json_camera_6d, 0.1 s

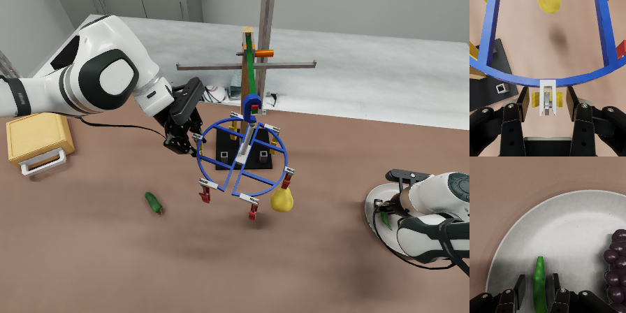R 510 185 868, 5 34 94, 98 15 -11, 37. L -99 -26 692, 44 63 64, -32 78 -54, 48. Camera 839, 0 -57 -82
{"right": {"position": [0.510, 0.185, 0.868], "rotation": [0.178, -0.928, 0.327, 0.983, 0.151, -0.108], "gripper": 0.037}, "left": {"position": [-0.099, -0.026, 0.692], "rotation": [0.840, -0.030, -0.541, -0.319, 0.779, -0.540], "gripper": 0.048}}

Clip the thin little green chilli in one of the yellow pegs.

{"right": {"position": [0.510, 0.185, 0.868], "rotation": [0.179, -0.928, 0.328, 0.983, 0.151, -0.109], "gripper": 0.000}, "left": {"position": [-0.099, -0.026, 0.692], "rotation": [0.840, -0.031, -0.541, -0.319, 0.779, -0.539], "gripper": 0.009}}
